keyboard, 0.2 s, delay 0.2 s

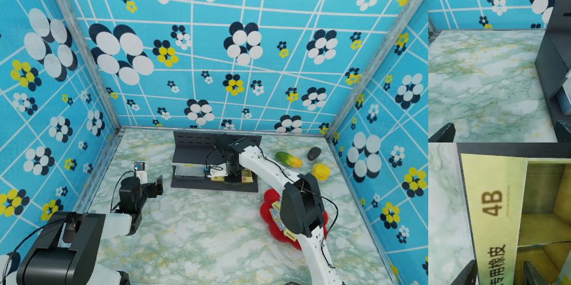R 97 736 463, 4 98 19, 4 -19 98, 43. L -244 715 448, 1 40 92, 100 -1 -1, 93. Camera 797, 2 74 67, 100 -3 0

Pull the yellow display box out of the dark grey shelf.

R> f1 s2 x1
